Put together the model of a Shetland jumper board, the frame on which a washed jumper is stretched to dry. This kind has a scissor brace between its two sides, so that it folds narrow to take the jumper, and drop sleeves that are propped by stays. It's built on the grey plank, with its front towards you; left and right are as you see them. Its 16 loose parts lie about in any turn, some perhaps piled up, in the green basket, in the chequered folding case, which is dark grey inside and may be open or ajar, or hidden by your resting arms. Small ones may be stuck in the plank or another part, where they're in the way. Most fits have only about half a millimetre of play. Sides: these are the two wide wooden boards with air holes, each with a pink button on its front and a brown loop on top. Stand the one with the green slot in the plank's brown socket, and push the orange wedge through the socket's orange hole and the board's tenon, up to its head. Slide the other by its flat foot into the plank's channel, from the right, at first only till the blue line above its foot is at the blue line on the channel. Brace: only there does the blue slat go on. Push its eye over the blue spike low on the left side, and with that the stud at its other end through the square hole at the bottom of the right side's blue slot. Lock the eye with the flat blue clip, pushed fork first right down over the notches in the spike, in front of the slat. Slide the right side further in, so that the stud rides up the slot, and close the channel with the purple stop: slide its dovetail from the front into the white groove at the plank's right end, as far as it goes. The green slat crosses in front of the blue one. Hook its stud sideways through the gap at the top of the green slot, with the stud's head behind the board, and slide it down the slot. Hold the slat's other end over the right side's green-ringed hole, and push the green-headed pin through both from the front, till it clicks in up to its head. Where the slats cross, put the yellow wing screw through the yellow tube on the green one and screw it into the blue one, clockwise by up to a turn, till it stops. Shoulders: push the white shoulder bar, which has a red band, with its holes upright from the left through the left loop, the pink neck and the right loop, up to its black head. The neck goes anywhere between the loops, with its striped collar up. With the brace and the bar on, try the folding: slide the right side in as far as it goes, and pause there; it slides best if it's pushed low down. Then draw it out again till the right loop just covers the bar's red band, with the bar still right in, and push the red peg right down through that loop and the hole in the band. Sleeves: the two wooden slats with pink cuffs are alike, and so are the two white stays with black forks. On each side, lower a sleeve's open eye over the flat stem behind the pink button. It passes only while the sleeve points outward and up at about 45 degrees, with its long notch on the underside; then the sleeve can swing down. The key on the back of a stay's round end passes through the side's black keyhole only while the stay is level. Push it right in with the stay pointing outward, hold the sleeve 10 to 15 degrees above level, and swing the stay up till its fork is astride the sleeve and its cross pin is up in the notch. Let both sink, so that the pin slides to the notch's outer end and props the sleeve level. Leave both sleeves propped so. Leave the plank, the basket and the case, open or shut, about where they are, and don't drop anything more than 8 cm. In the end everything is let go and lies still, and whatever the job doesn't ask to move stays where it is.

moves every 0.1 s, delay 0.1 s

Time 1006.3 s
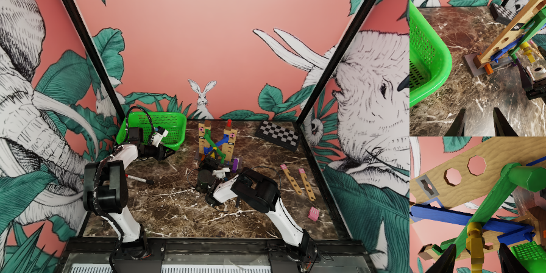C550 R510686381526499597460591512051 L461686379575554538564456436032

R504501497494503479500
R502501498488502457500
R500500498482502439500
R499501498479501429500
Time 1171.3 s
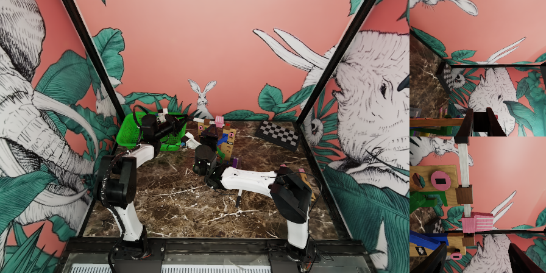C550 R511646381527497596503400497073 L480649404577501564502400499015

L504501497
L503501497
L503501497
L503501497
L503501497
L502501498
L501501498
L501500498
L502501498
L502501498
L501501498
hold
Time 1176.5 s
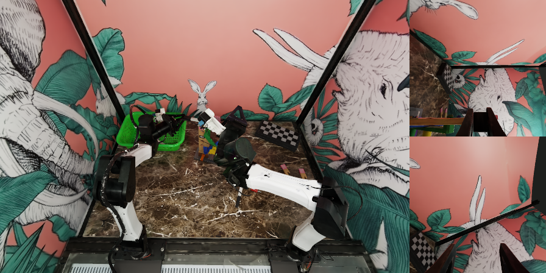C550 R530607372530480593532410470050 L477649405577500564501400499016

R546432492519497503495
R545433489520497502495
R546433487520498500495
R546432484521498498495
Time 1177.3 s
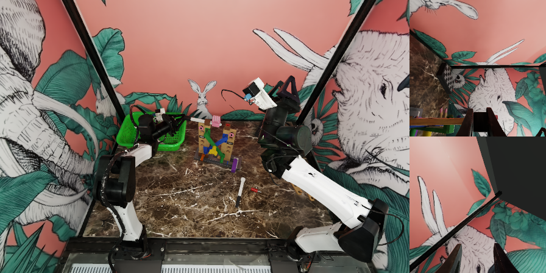C550 R563572366533450580535428440036 L477649405577500564501400499016

R535444480513490484495
R527454486508486481495
R512476498499482482495
R500495508491479484495
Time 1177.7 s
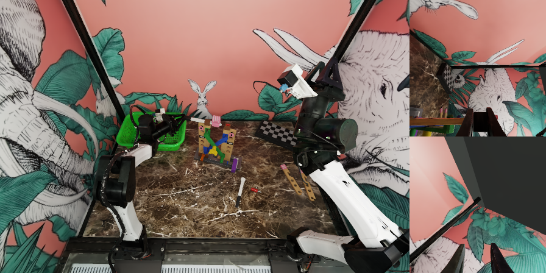C550 R580555360526435571528434430029 L477649405577500564501400499016

R489506513489481488495
R486513515488483492495
R488513512490487496495
R493509506492490498495
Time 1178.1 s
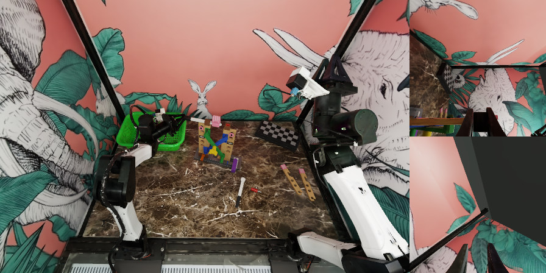C550 R580557365507441580530424442021 L477649405577500564501400499016

R497505502494492499495
R499502500495493500495
R500500498496494500495
R501499497497494501495
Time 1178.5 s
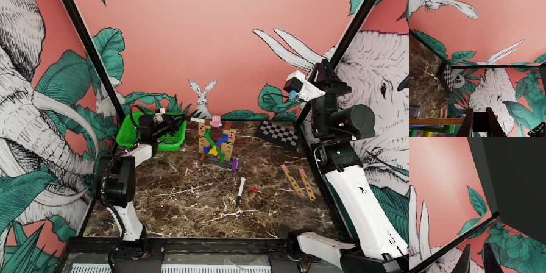C550 R579561368502447585532420449014 L477649405577500564501400499016

R501497496498495500495
R501495494499496500495
R500492492501497500495
R501490490502498501495
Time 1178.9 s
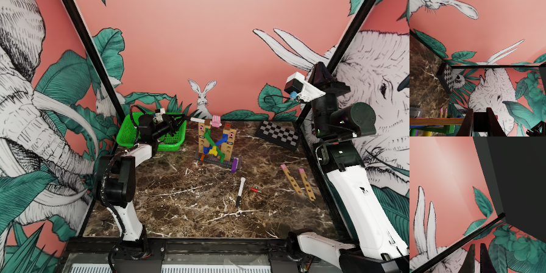C550 R579563369499451587534418454003 L477649405577500564501400499016

R502490490
R502489490
R502490490
R502492492502500500509
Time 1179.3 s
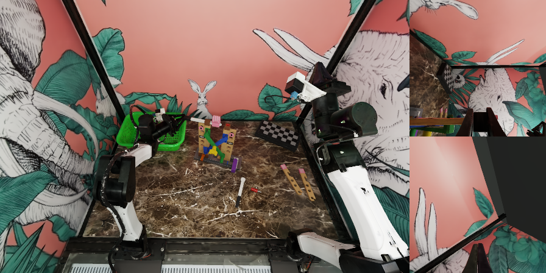C550 R579562368498450587535419454000 L477649405577500564501400499016

R501496496
hold
R500503503
R500504504
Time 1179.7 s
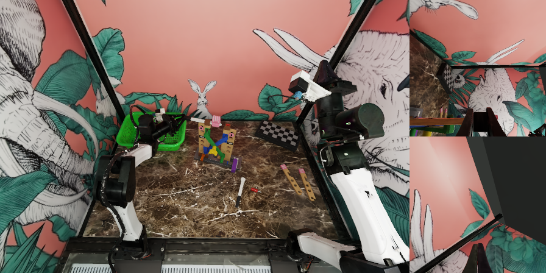C550 R579560366498448585536420452000 L477649405577500564501400499016

R500503503
R499503503
R499503503
R499503503
R499502503
R499502503
R500502503
R500502501
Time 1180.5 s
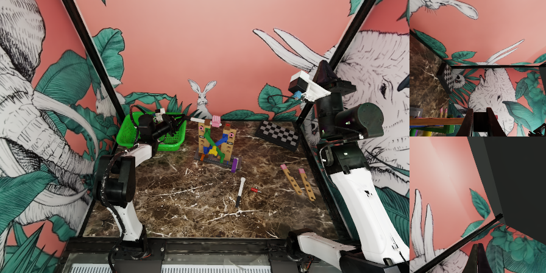C550 R579560367498449586535419453000 L477649405577500564501400499016

hold
hold
R499513509494496502500
R499526518487493503500
R499527518487492503500
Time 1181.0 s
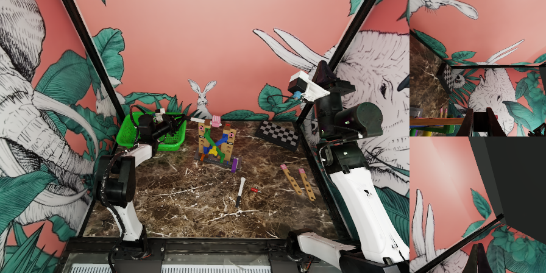C550 R579562368497450587536419454000 L477649405577500564501400499016

R495534522485491505500
R492538524484490507500
R492536522485490507500
R491541525483491507500
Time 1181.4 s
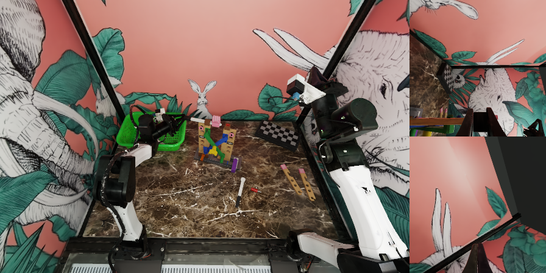C550 R579570373493462592542415468000 L477649405577500564501400499016

R488543525483491508500
R486544525484491508500
R484546525484492509500
R483546525484492509500
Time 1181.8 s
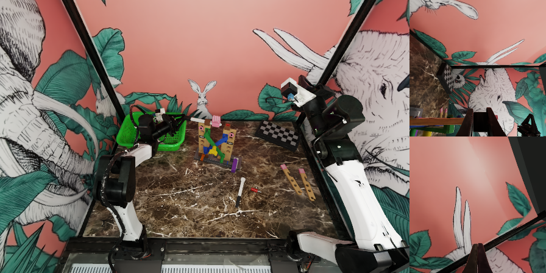C550 R576581380488476596549414484000 L477649405577500564501400499016

R481545524485492509500
R484533516489494507500
R482533515490494507500
R480533514490494508500
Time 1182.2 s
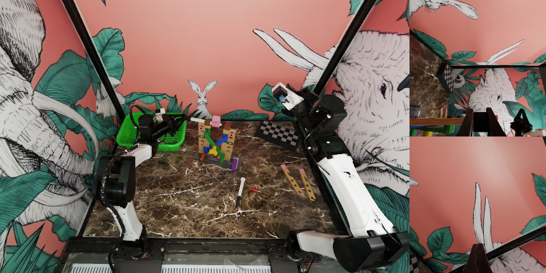C550 R573594387485488598555417499000 L477649405577500564501400499016

R477538517489494508500
R482532514491495506500
R481533513491496506500
R479533511491496507500
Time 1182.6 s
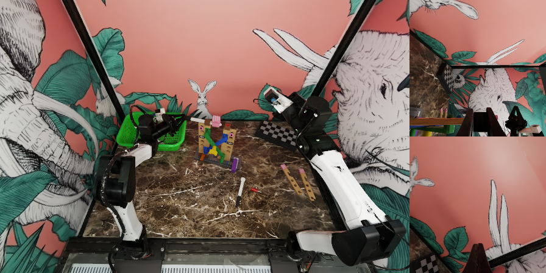C550 R568604392481498598559420509000 L477649405577500564501400499016

R475537513490496507500
R481530511492497506500
R482531511493498506500
R481531509493498506500
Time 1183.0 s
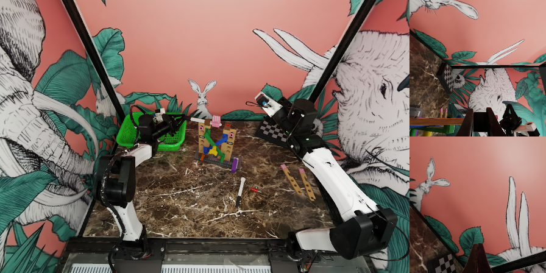C550 R561615395476507597562424520000 L477649405577500564501400499016

R475535509492497506500
R481527508494498505500
R481528507494499505500
R480528506494499506500
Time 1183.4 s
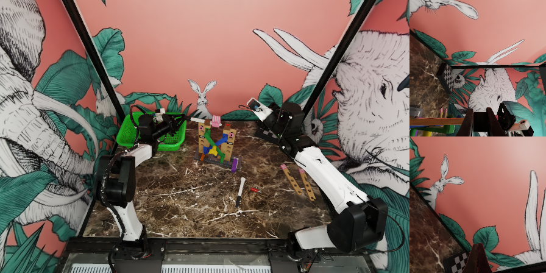C550 R555625397473515595564429529000 L477649405577500564501400499016

R478529505494499506500
R476535505493498506500
R478534504493499506500
R483524503496499505500
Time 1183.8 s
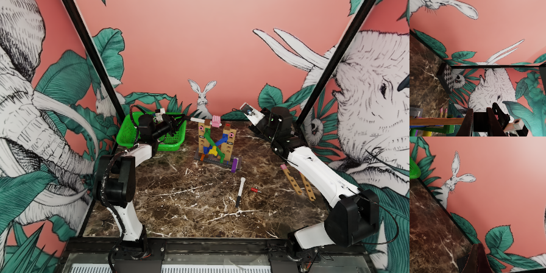C550 R549635398470521593566434536000 L477649405577500564501400499016

R485519501497499505500
R487516501497499505500
R488513500498500505500
R488514500497499505500
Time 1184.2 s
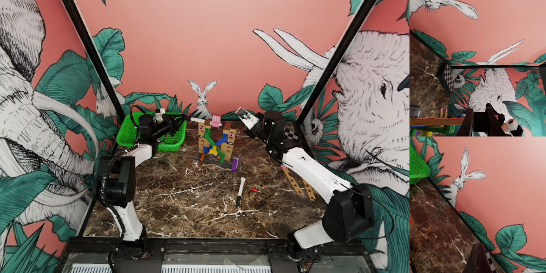C550 R545642398468525591567438541000 L477649405577500564501400499016

R490514500497499504500
R491512500498499504500
R492508500499499504500
R492509499498499504500
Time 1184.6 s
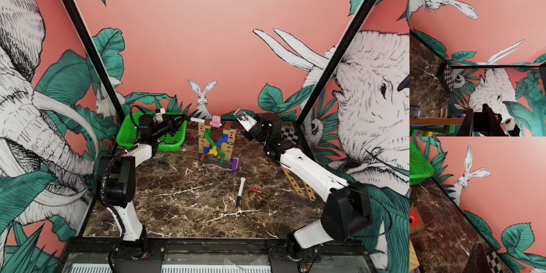C550 R544646398468528590568441543000 L477649405577500564501400499016

R491508499498499504500
R491509499498498504500
R493509499497498505500
R496509499497498505500
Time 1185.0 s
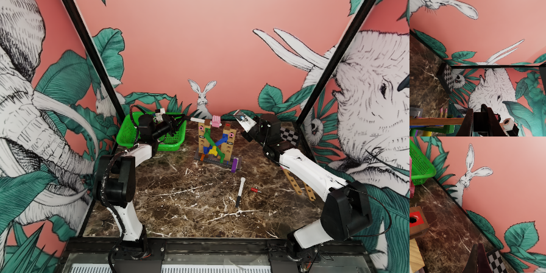C550 R543648398467529590570443544000 L477649405577500564501400499016

R497506499498498505500
R497506499498499504500
R496503499499499503500
R497502500
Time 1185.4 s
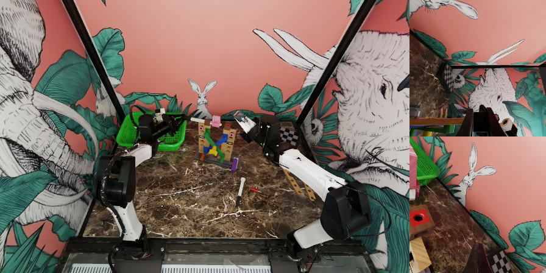C550 R542649397466530589571446546000 L477649405577500564501400499016

R498502500
R498502500
R497501500
R498500501
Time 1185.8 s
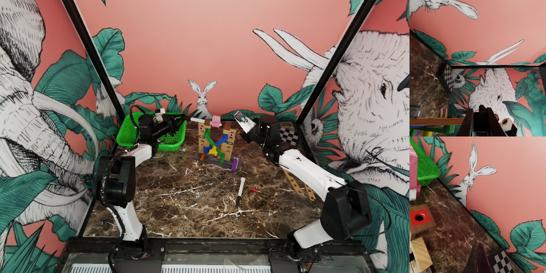C550 R542650397465530589571447546000 L477649405577500564501400499016

hold
hold
hold
hold
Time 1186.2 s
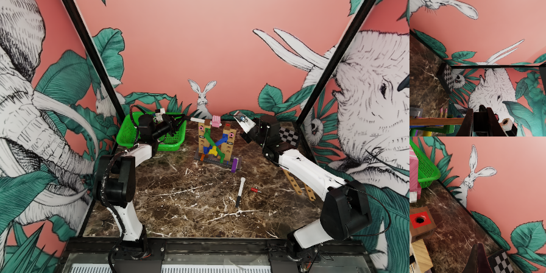C550 R542649397464529589572447546000 L477649405577500564501400499016

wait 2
L500499500500500500508
L499499500
L502499499500501501500
L504499498500502501500
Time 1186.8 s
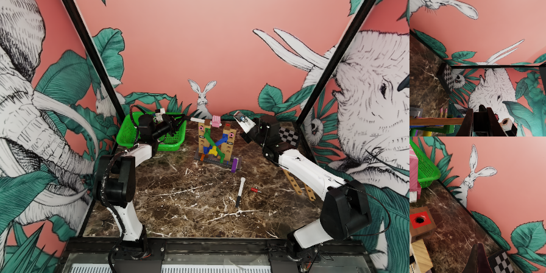C550 R542649397464529589571447546000 L477649405577501564501400499016

L505499498
L504499498
L504499499
L504499498
L505499498
L506499498
L506499498
L506499498
L505499498
L505499498
L504499498
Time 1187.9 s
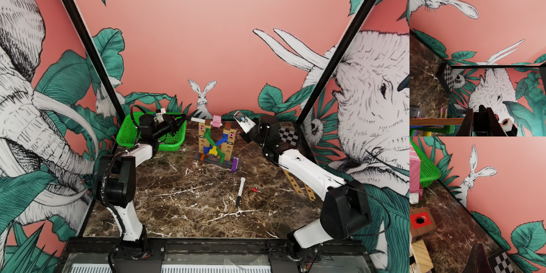C550 R542649397464529589571447546000 L478649405577501564502400499016

L502499498
hold
hold
hold
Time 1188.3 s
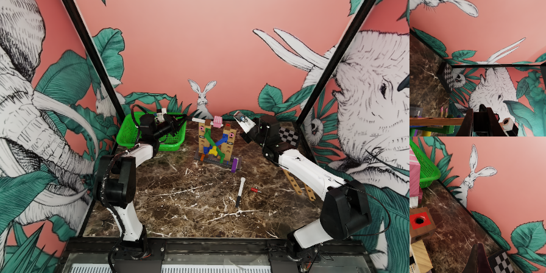C550 R542649397464529589571447546000 L479649404577501563502400499016

hold
L499500500
L498500500
L500500499500501500500
L502500498
L503500498
L504500498
L504500498
L504500498
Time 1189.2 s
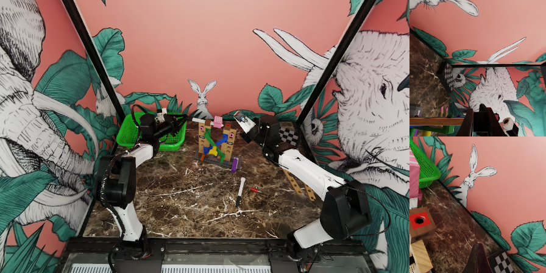C550 R542649397464529589571447546000 L479649404578501563502400499016

L504500498
L504500498
L504500498
L503500498
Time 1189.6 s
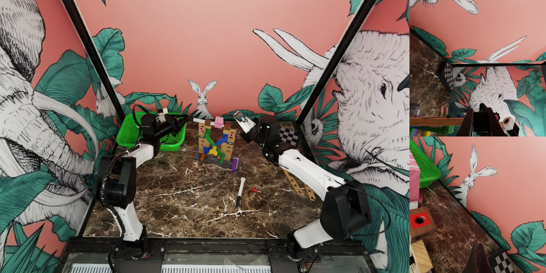C550 R542649397464529589571447546000 L480649404578502563503400499016

L503500498
L502500498
L502500498
L502501498
